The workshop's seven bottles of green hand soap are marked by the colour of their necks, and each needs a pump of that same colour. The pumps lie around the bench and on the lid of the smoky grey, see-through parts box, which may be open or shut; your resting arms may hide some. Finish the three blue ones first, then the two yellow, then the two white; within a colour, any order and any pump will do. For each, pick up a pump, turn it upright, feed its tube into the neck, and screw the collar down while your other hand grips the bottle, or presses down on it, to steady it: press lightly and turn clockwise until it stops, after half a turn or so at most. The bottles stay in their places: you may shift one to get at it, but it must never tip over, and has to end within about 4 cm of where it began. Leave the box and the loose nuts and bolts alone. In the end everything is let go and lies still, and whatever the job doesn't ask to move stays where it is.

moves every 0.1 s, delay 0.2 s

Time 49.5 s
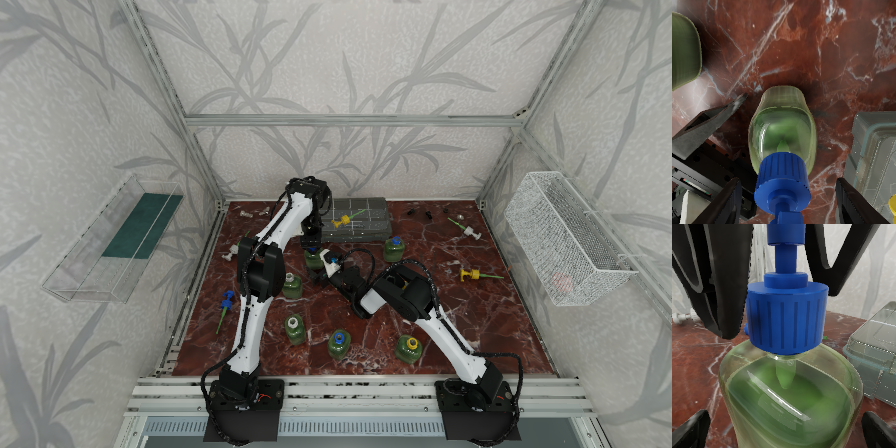C551 R484709381431501572572501569092 L484693384500600503496497600057

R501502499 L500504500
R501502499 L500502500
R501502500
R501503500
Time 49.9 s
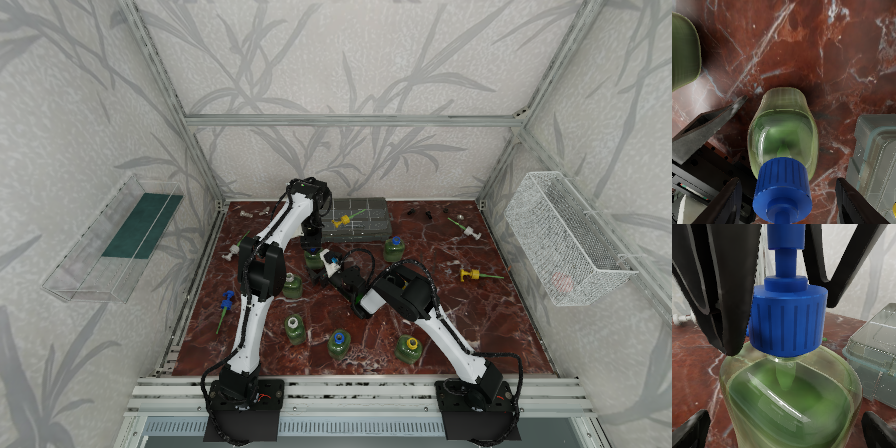C551 R484708381431501572572501569092 L484695384499600502496498600057

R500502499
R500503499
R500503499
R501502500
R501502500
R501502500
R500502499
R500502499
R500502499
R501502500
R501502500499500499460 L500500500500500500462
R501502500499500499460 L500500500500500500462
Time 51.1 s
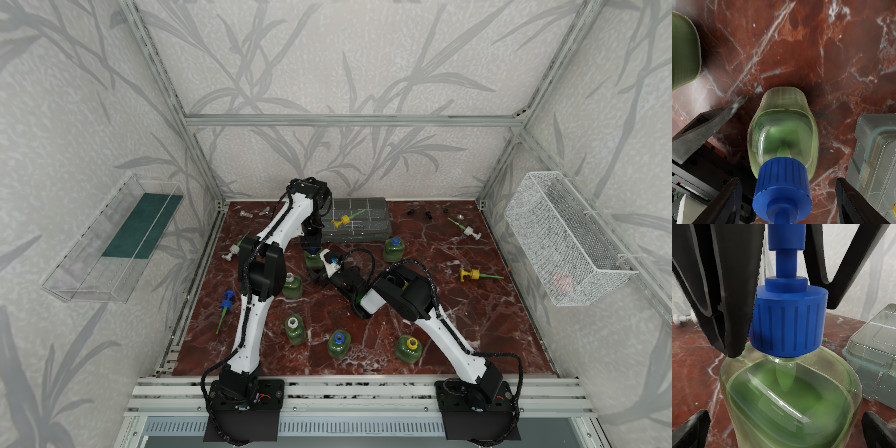C551 R484708381431501572572500569092 L484694384499600501496499600057

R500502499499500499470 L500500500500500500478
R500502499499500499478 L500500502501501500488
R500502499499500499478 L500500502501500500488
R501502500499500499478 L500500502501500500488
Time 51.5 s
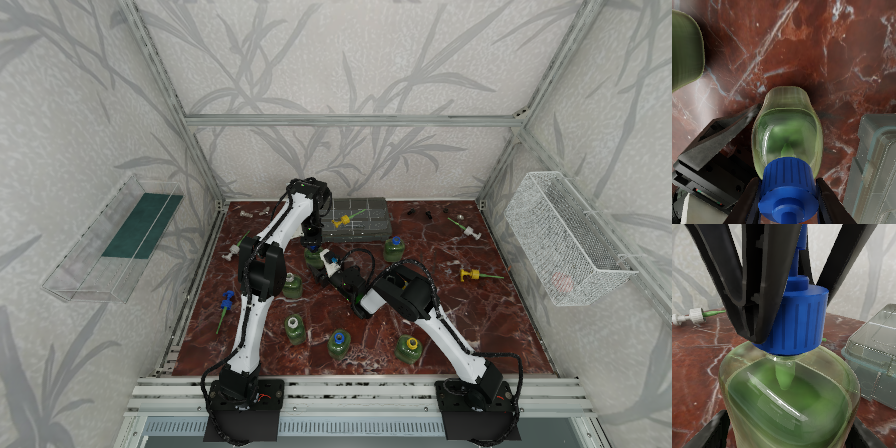C551 R484708381431501572572500569067 L484694383500600500496499600032

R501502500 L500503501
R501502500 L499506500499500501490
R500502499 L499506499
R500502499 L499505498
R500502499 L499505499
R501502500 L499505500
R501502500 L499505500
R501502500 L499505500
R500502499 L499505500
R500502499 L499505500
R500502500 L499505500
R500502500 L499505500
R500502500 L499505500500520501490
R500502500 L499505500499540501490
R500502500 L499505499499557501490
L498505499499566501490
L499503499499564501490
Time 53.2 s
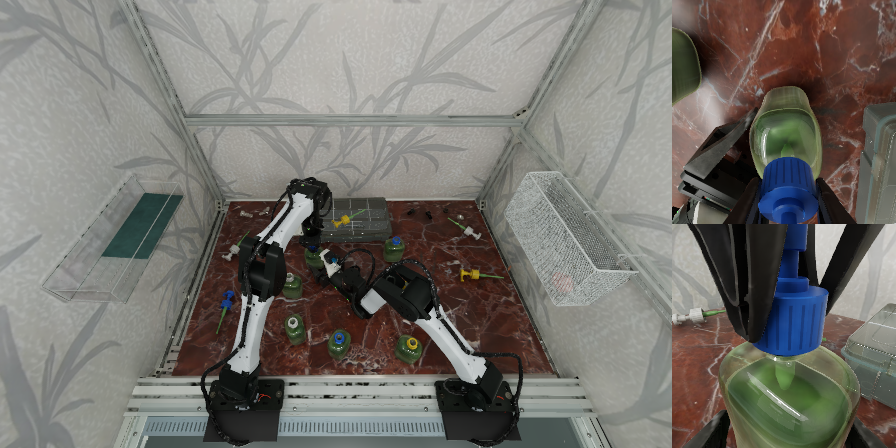C551 R484708381431501572572500569067 L484695383500600500523500597032

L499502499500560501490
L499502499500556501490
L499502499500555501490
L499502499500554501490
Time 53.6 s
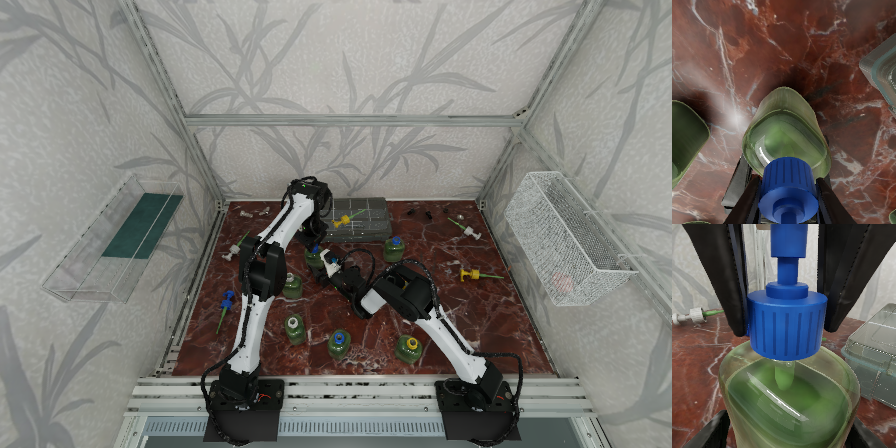C551 R484708381431501572572500569067 L484695383500600500568500574032

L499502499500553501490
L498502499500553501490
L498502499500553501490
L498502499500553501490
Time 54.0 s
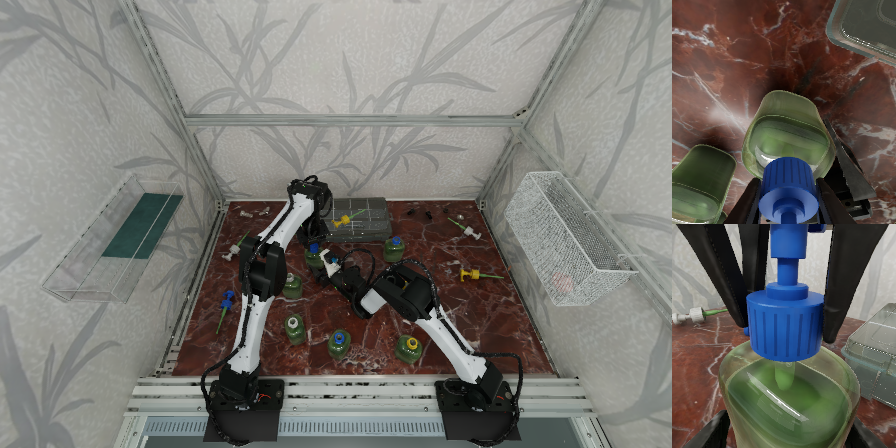C551 R484708381431501572572500569067 L484695382501600500596499527032

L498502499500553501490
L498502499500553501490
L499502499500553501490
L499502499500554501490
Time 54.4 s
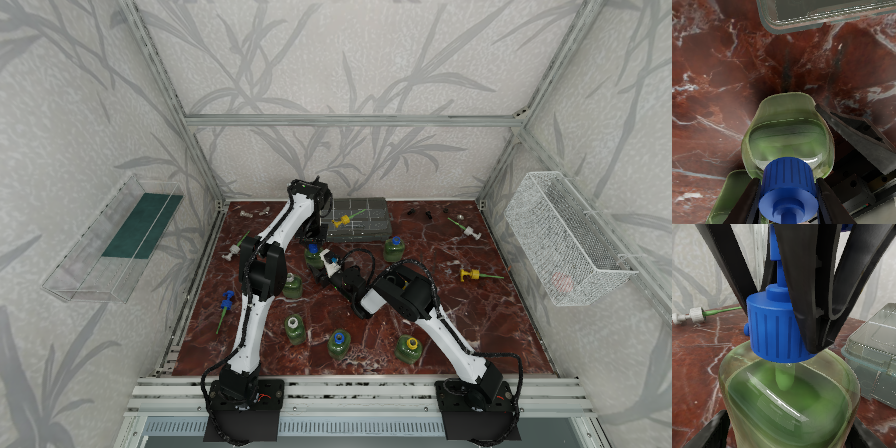C551 R484708381431501572572500569067 L484695382501600500598499479032

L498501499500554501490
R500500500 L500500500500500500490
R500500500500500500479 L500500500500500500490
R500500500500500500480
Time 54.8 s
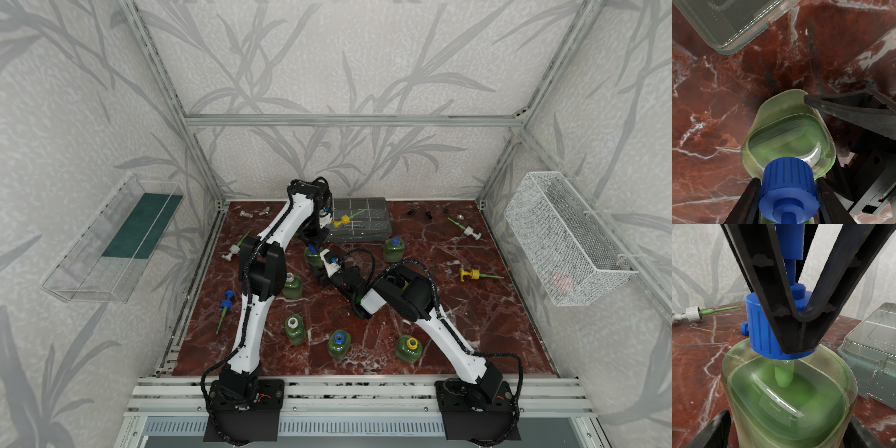C551 R484709382432502573573499568065 L484695383502600500586499449032

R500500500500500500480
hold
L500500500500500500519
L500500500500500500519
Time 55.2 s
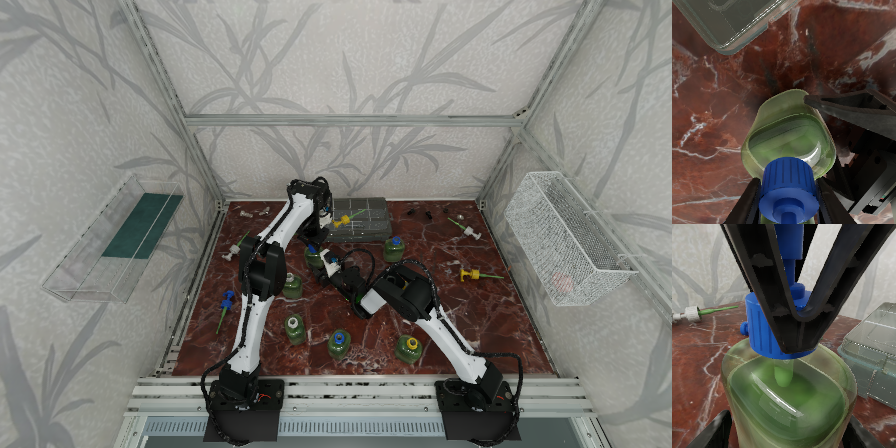C551 R484709382432502573573499568065 L484695383501600500587499450032

L500500500500500500515
L500494500
L500491500
L500491500
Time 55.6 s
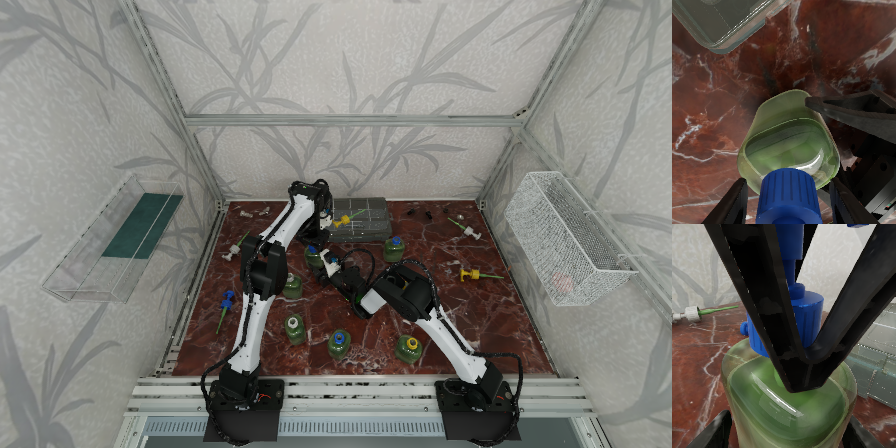C551 R484709382432502573573499568065 L484698383501600498587498450050

L501478502506500498500
L501465504510500497500
R500500500500500500528 L498451507515499496500
R500500500500500500528 L495440510519498495500
R500498500501500501522 L495449509517498496500
R500490501503500504500 L486458503514496498500
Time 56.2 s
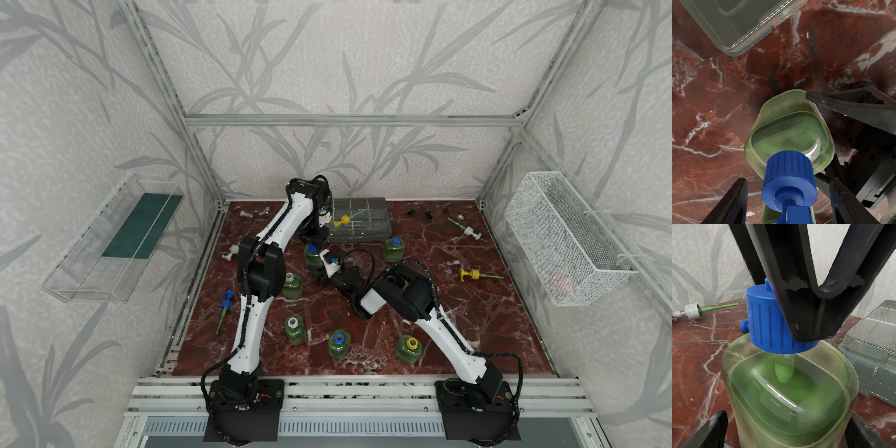C551 R484711381432506573573499568091 L484689384503600507587501450050

R500490501504500504500 L475468497511494499500
R500490501504500504500 L470474494509493500500
R500490501504500504500 L465476493509492500500
R500490501504501504500 L464480492509492501500
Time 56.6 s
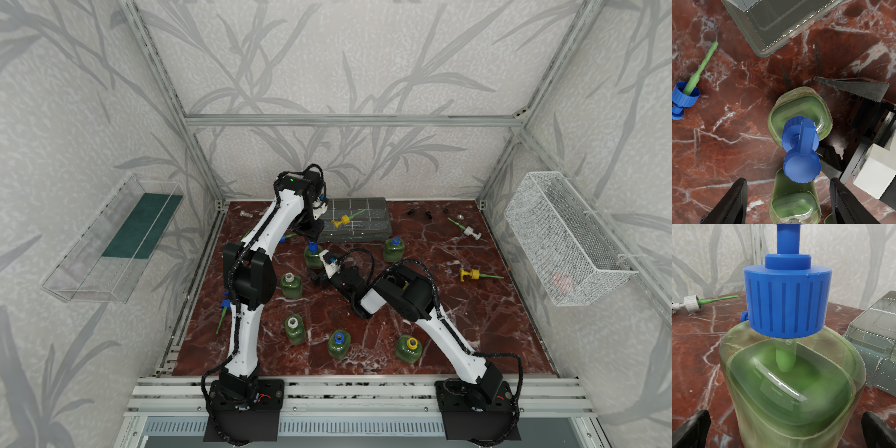C551 R484711381432506573573500569091 L478680381503599515588505453050

R501490501503501504500 L463487489507492501500
R502480500506501506500 L461493488506492502500
R502471499507501508500 L460496488505492502500
R502462498509501509500 L460498488505493503500
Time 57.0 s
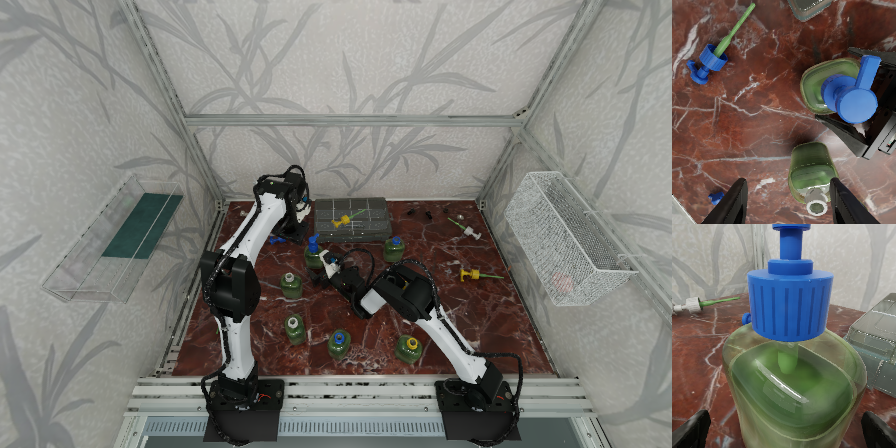C551 R484711381431505573573500569091 L468678377500599517591507460050

R506465494508501508500 L461499488505493503500
R510467490506501507500 L461500488505494503500
R513469487505502506500 L461501487505494503500
R515477486502503504500 L461502487504493504500
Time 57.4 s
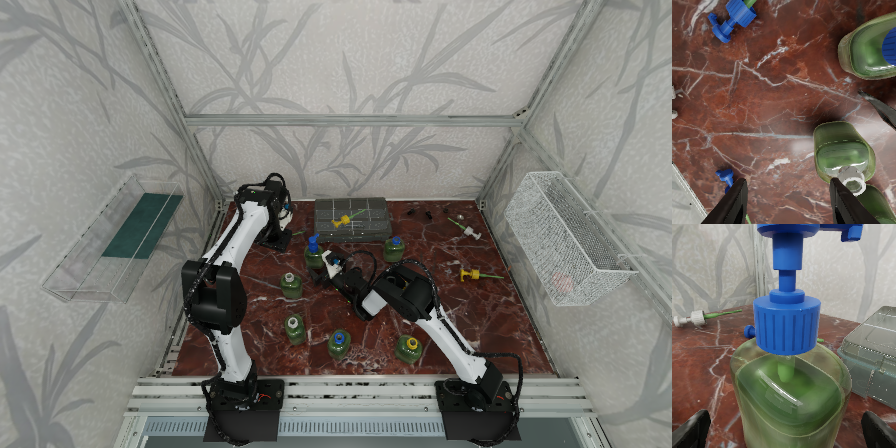C551 R486707379431498573573500569091 L453680369495599515595510469050

R516481487500504502500 L461504487504493504500
R516486487498504501500 L462505487504493504500
R516486490496505499500 L461507486503493504500
R517483495494507498500 L461507486503493504500
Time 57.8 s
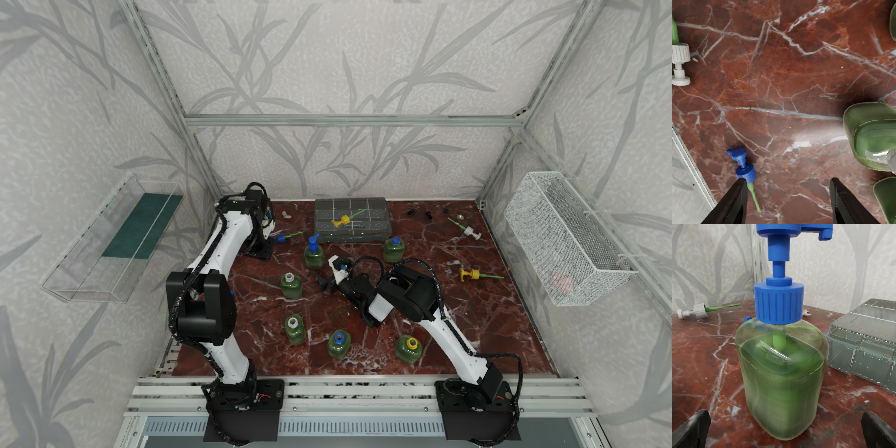C551 R493710374433503574574500567091 L441684362490599513596513477050

R518481499493508497500 L462507487503494505500
R519469501493508498500 L464512486501494504500
R522460501494507499500 L465516486500494504500
R524456501494507499500 L466519486498494503500
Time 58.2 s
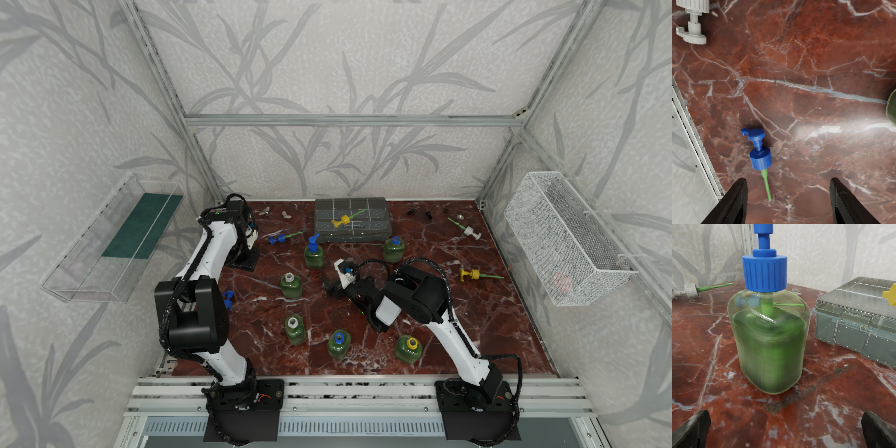C551 R499709371437513576577500564091 L429688355486599509598515485050

R530458500494507499500 L469519484497493502500
R538465501493509498500 L473519483496493501500
R543473499492509497500 L475520481495492501500
R545477498492509497500 L481521485494494500500
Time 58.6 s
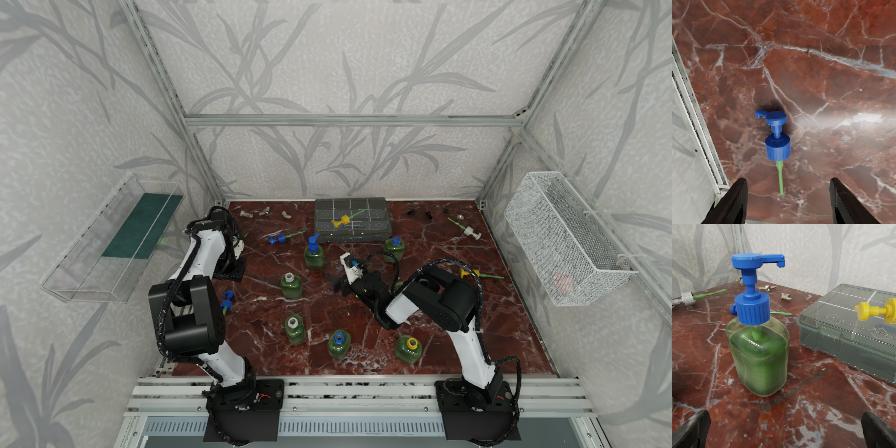C551 R505699369440518578579501561091 L420694349485599503598516492050

R545479496492508497500 L486522489493495499500
R545480496493508497500 L490524493493496498500
R545482494493507496500 L494522494493498498500
R545484493493507496500 L496519495494499499500
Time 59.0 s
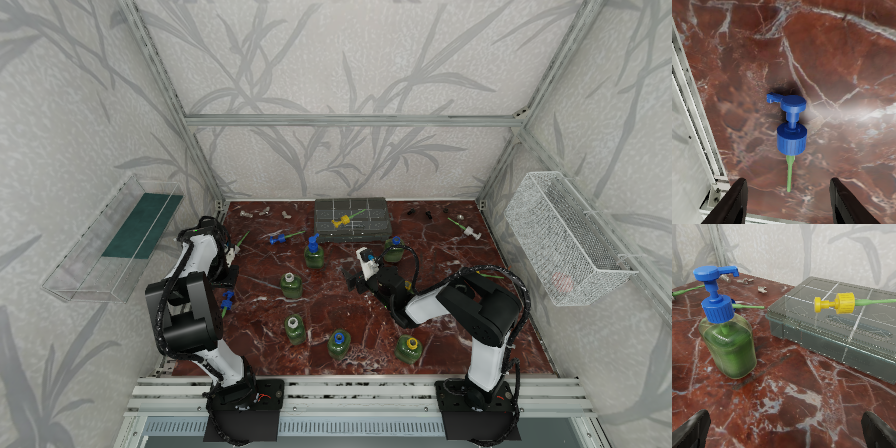C551 R519693368447526581584501555091 L415699345485599496599514498050

R545486492492506496500 L499516496495500499500
R545487491492506497500 L499512497496500499500
R545489490492506496500 L499509497497500500500
R545491489492506496500 L499507497
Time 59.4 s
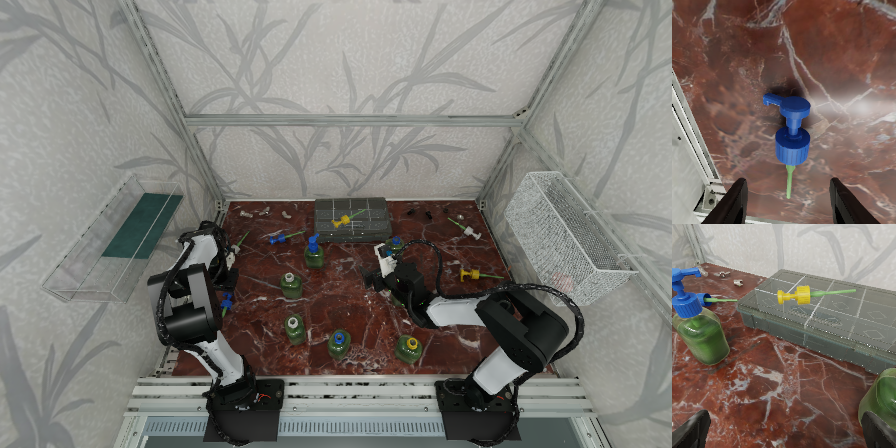C551 R533688367454532583588501548091 L414704343487599491599513498050

R545490489493506496500 L499505498
R545489490494506496500 L499505497
R544488489494506497500 L499505497
R543486490495506497500 L499505497
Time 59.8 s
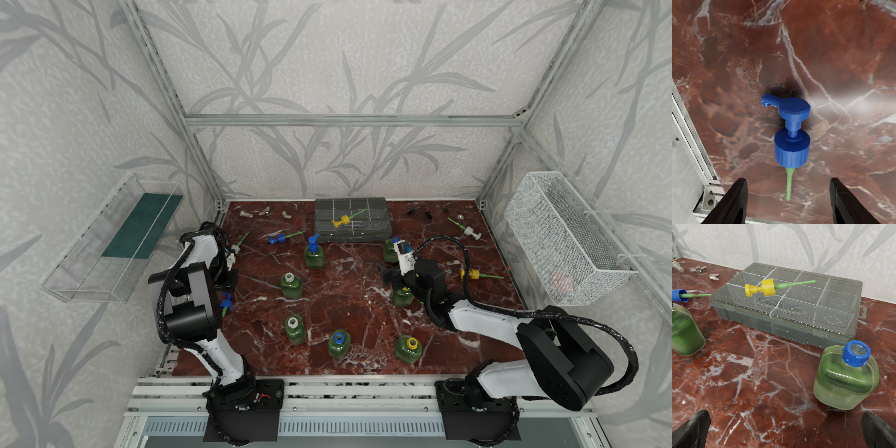C551 R549683365462538584592502540091 L414704343487599490599513498050

R542486490496506497500 L499504498
R538487490496505497500 L499502499
R533488491497505498500
R527489492497504498500
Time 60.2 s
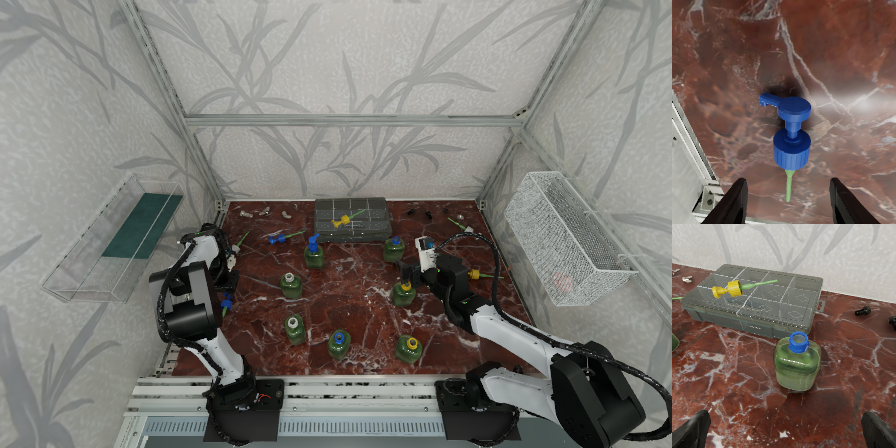C551 R563678364471541587595501532091 L414706343487598488599513498050

R523488493498504499500
R519487495500503499500
R513485497
R510483499502502500500
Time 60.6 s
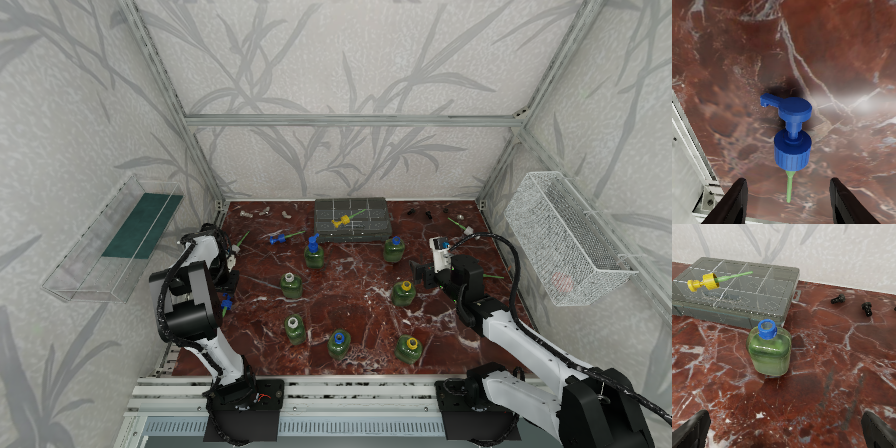C551 R571678362476545586597501526091 L414706343487598488599513498050

R509483500503502500500
R510481501504503500500
R510478502505503501500
R510478502505503501500
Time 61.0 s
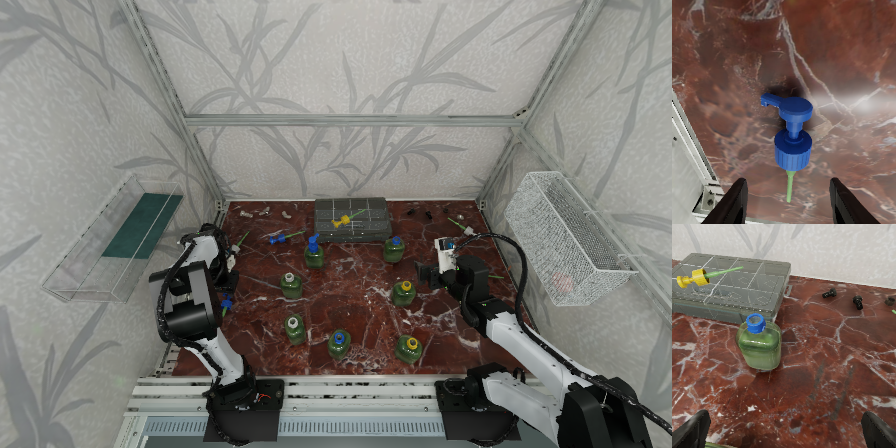C551 R574678362478546586597501524091 L414706343487598488599513498050

R510478502505503500500
R507479502505502500500
R504480501505501500500
R503480501505501500500
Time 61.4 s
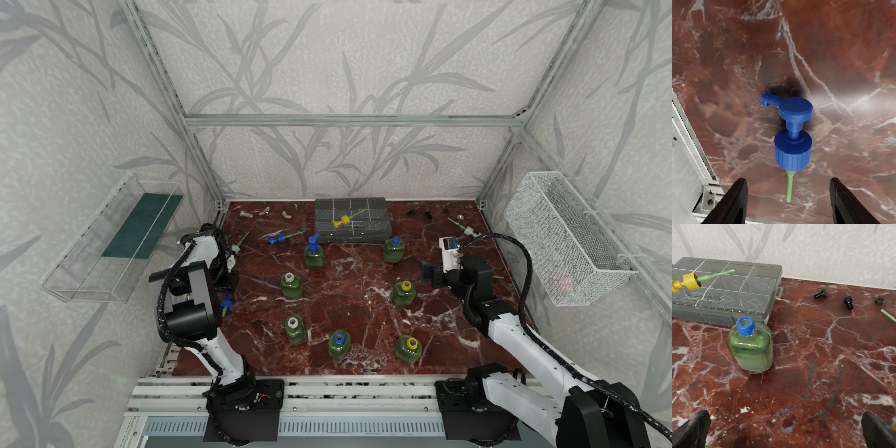C551 R577677362480545587598501521091 L414706343487598488599513498050

R503480501505501500500
R503481501504501500500
R503482501504501500500
R502483502504501500500
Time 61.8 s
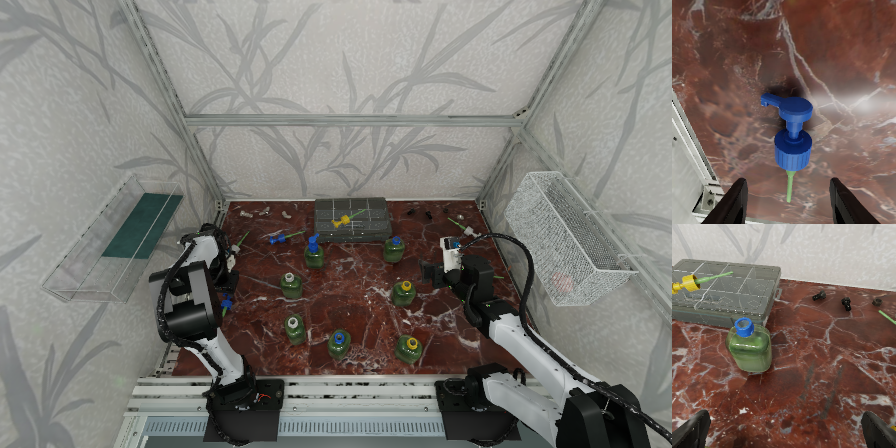C551 R577676362480544587598501521091 L414706343487598488599513498050

R501489502
R501496501
hold
hold
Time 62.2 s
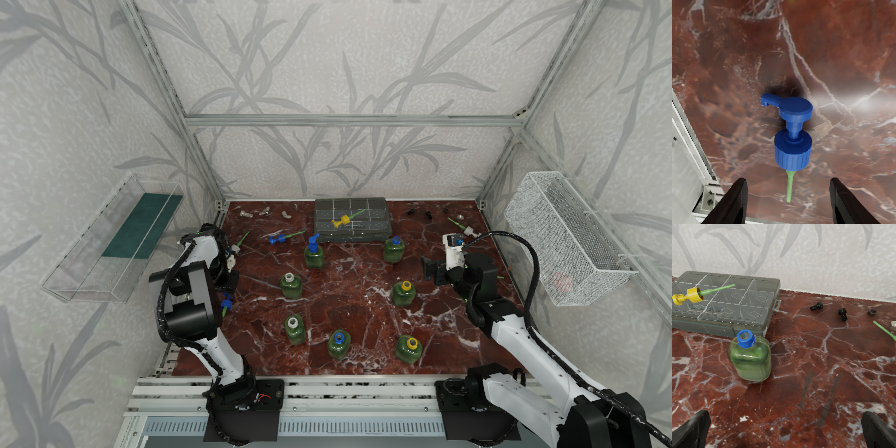C551 R577672362480541589598501521091 L414706343487598488599513498050

hold
hold
L500509498499501498500
L500517496499503497500
L500517497499503498500
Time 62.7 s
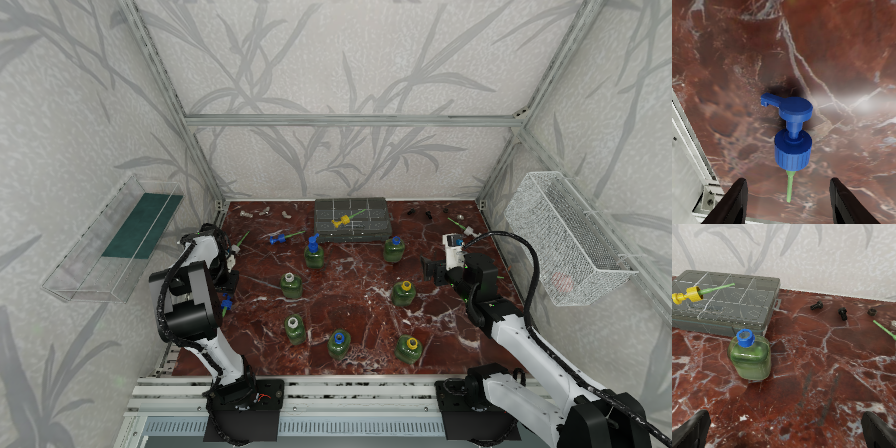C551 R577672362481541589598501521091 L414706342487598488599513498050

L501518500499503497500
L501516504499502497500
L500516503498502497500
L501515501497501497500
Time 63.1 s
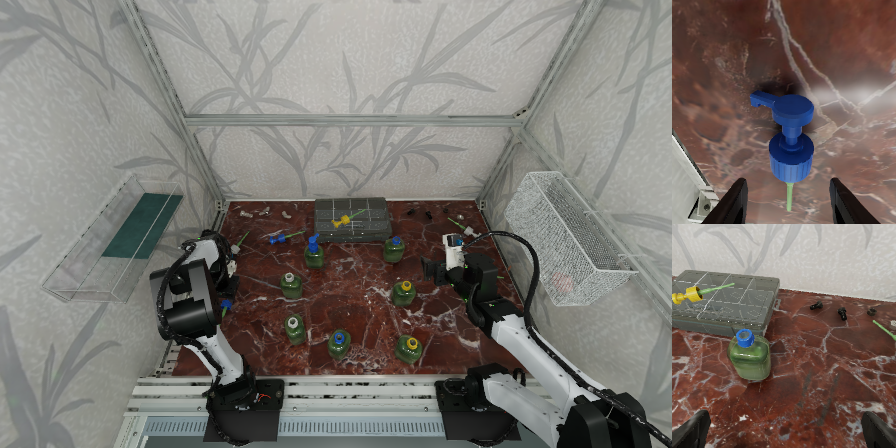C551 R577672362481541589598501521091 L413711340488598485599511495050

L502510502499501497500
L502509502499500497500
L502509502499500497500
L502510501498500497500
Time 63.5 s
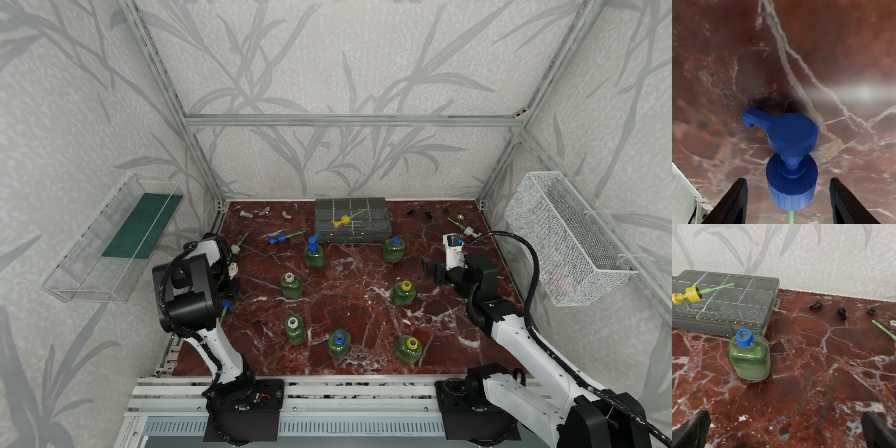C551 R577672362481541589598501521091 L413715340490598483599509494050

L502510501497500497500
L502508502
L501505504
L501501505
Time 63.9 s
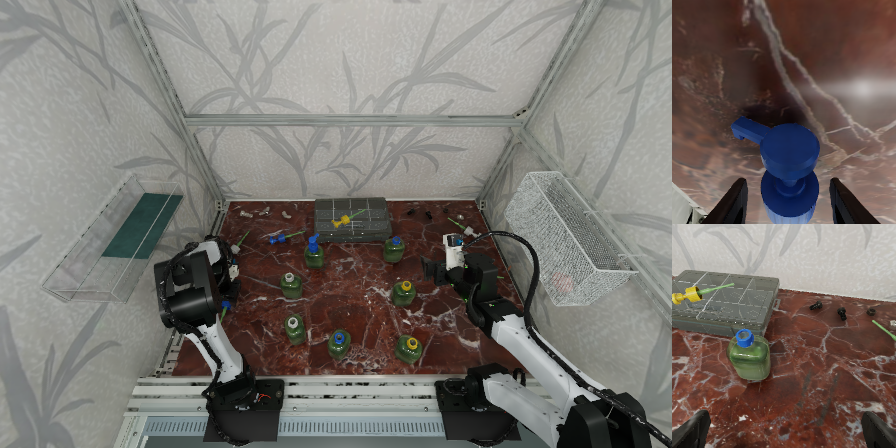C551 R577672362481541589598501521091 L413718339491597479599508493050

L501500506
L501500506
L501499506
L501499505
L500499504
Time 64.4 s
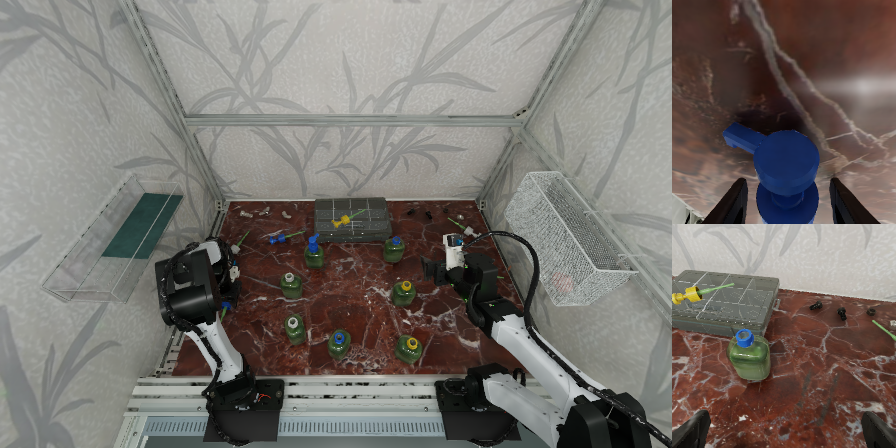C551 R577672362481541589598501521091 L413719339492597478600507493050

L500500503
L500500501
hold
hold
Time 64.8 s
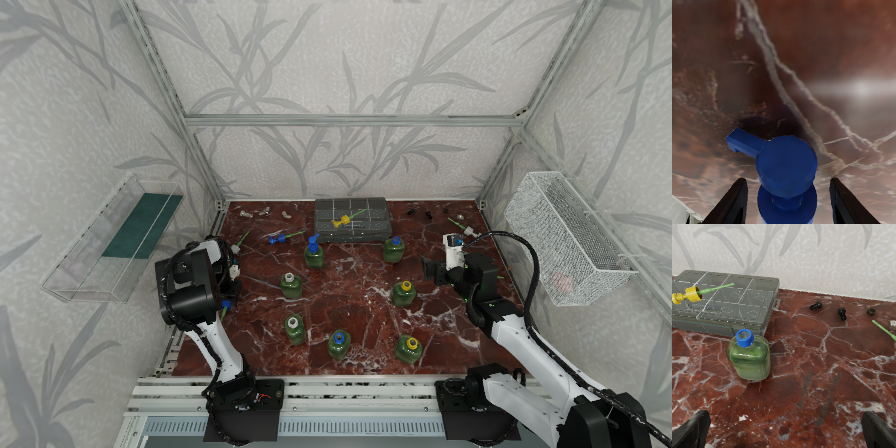C551 R577672362481541589598501521091 L413719340493598479600506494050

hold
L500500500500500500460
L500500500500500500460
L500500500500500500468
L500500500500500500469
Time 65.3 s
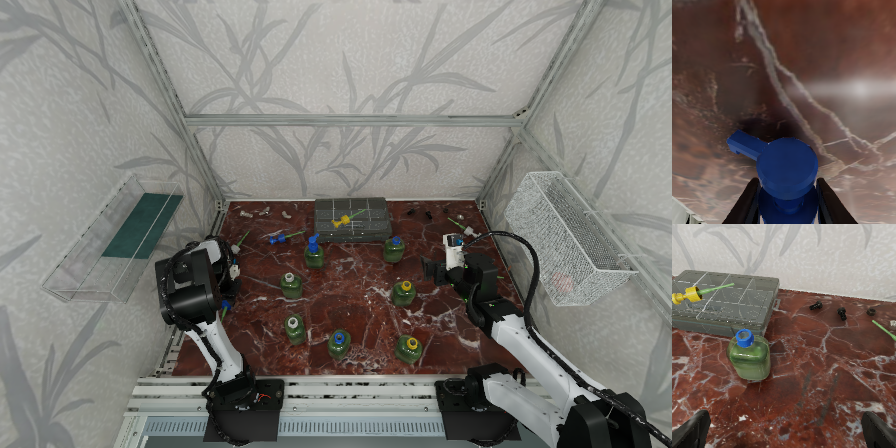C551 R577672362481541589598501521091 L413719340493598480600506494031

L500500500500500500469
L500500500500500500469
R495503499497493499496 L504486496498498499490
R491506498495486497500 L509472491496497498490
R490507497494486497500 L509472491496497498490
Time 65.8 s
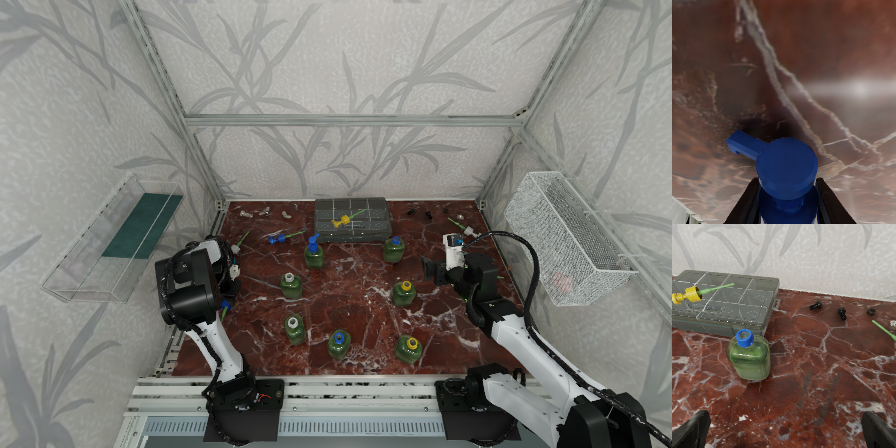C551 R578672362481541589598500521090 L413718340493598479600506494031

R487511494492482497491 L512465499500497499490
R486513492491479497491 L516459506504496500490
R488512493491481497495 L515461509505496501490
R489510494491480497487 L519464517509498502490
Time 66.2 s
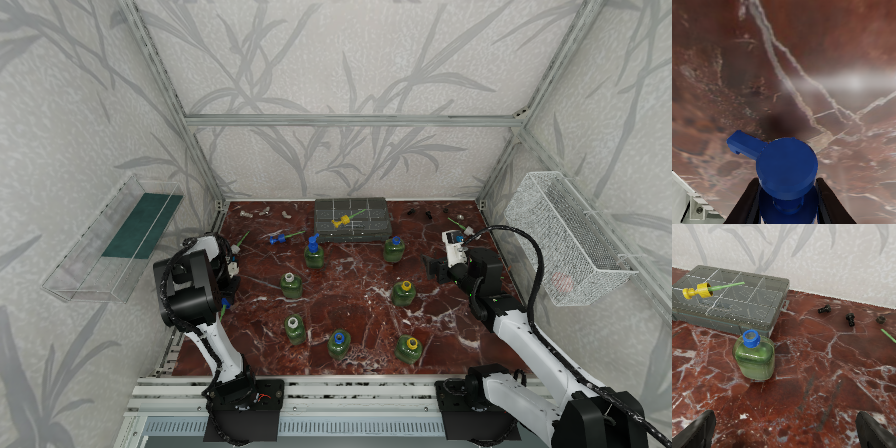C551 R577671363472544585595498532080 L415711341495597477600504495031

R491509495491480497487 L521469522511499502490
R494508496491480498493 L523471528513500502490
R493509494492483499500 L518475524512499502490
R491510493492483499486 L519475526513499502490
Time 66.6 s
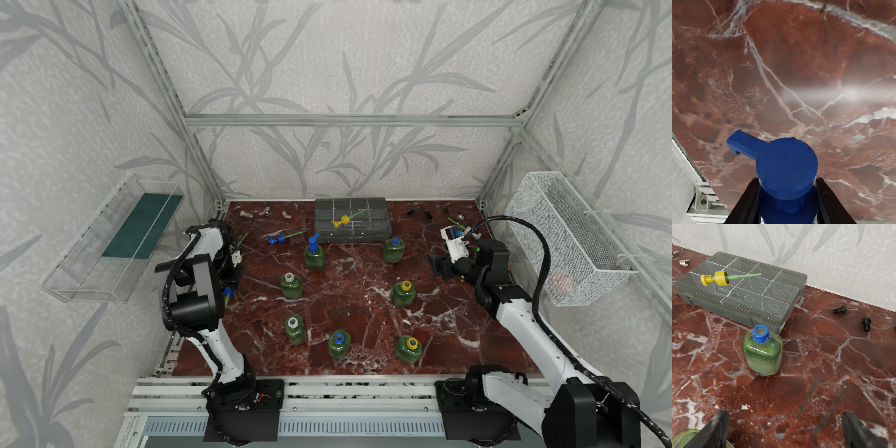C551 R578670365462548579589497545067 L421703348493599486600506495031

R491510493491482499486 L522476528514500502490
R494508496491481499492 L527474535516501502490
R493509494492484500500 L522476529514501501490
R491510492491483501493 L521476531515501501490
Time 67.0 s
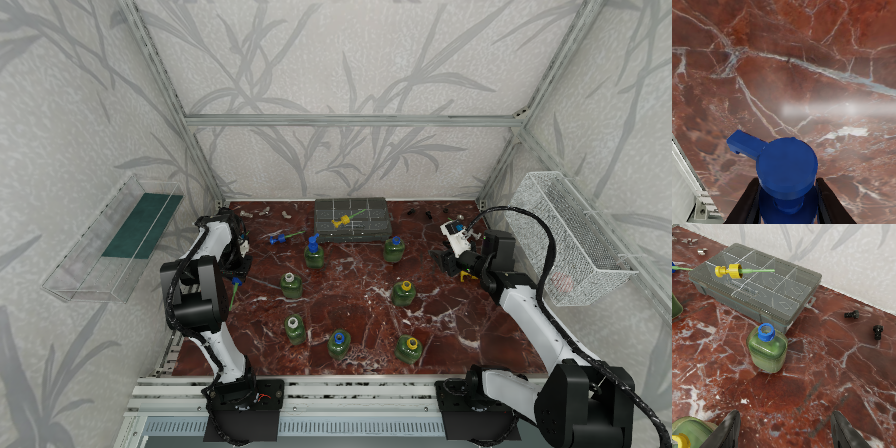C551 R578669367455551573584496555054 L426700354492599494599508493032

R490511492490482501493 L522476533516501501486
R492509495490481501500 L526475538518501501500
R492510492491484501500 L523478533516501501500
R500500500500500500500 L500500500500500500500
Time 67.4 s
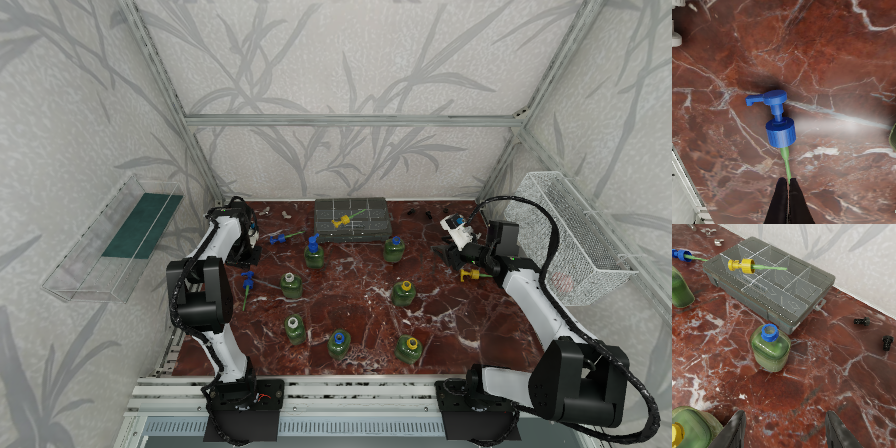C551 R580667371447555565575495566047 L434695364491599506599509490000

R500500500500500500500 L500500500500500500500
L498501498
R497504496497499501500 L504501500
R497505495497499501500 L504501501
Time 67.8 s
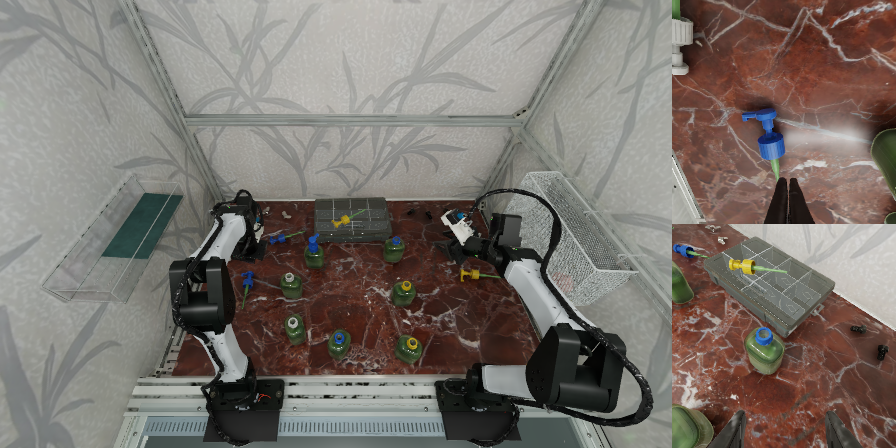C551 R580666373447554565573492567047 L435693367491599510599510490000

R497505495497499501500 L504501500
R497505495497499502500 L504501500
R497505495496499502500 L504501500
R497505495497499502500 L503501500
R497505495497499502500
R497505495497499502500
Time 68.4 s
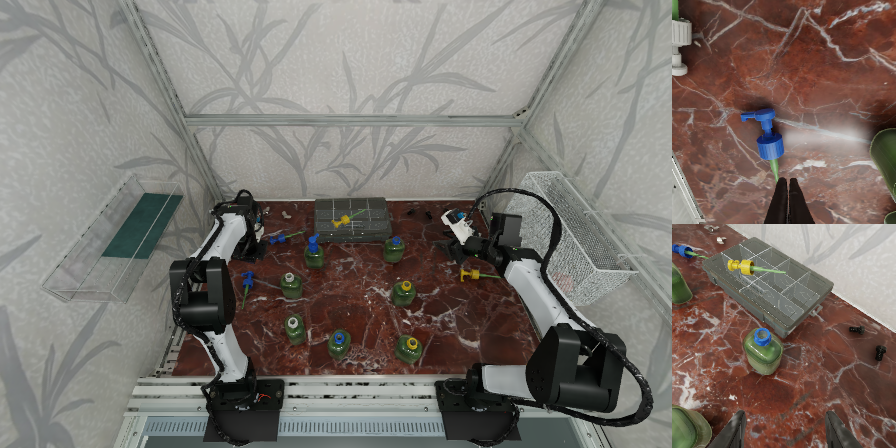C551 R581666373447554565574491567047 L436693367491599510599510489000

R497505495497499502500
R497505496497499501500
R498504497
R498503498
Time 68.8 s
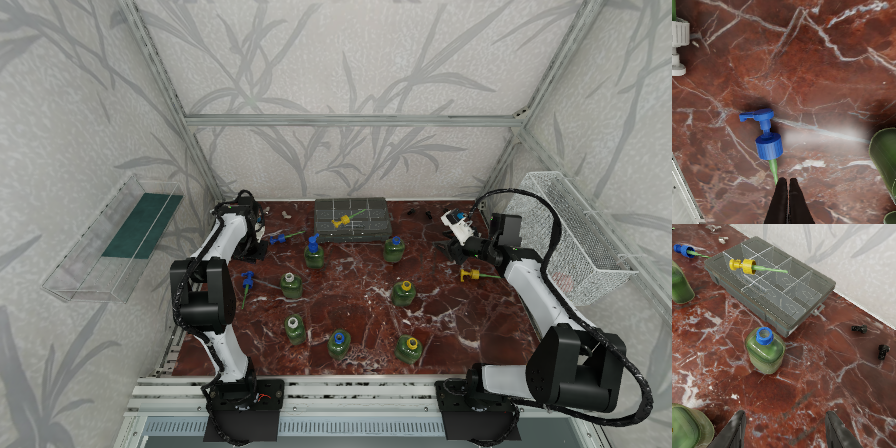C551 R580666372446555564573493568047 L436693366491599509599510489000

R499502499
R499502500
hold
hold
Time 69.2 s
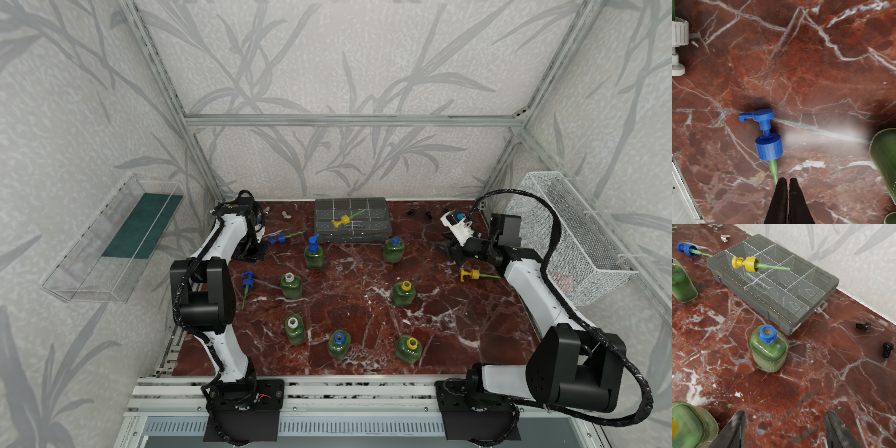C551 R580667372446555563573494568047 L436694367491599510599510489000

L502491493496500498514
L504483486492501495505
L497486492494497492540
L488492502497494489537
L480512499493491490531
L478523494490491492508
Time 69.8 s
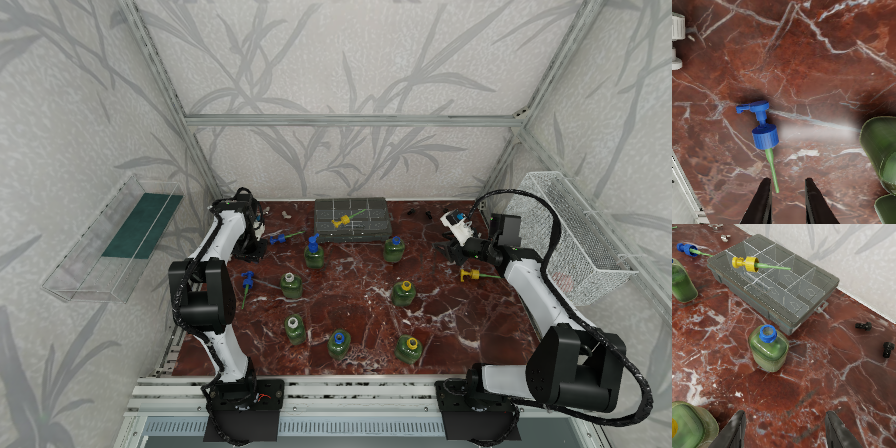C551 R580667372446556563573494568047 L436690366496600507599504491042

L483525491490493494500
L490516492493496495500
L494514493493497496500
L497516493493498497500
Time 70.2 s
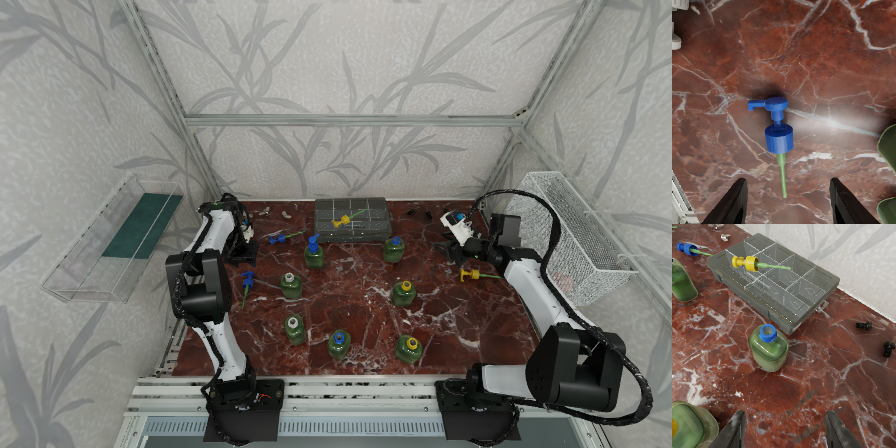C551 R580667372446556563573494568047 L429697364501600499600499500050

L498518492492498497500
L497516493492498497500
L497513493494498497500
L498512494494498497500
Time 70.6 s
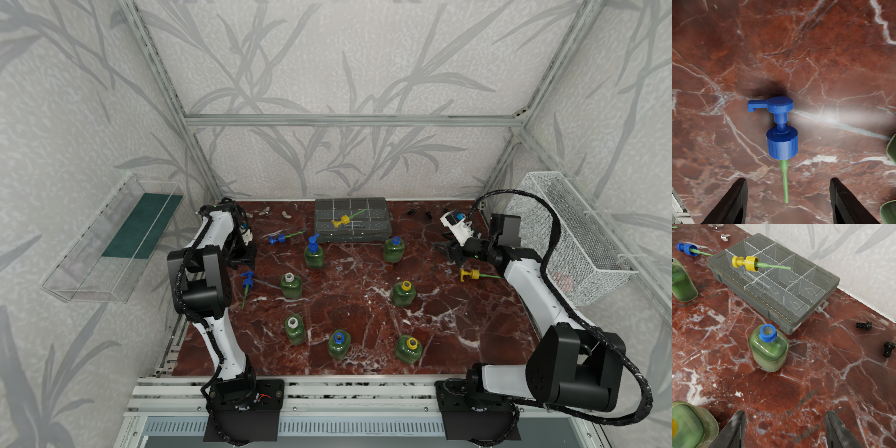C551 R580667372446556563573494568047 L428701364502600494600498501050

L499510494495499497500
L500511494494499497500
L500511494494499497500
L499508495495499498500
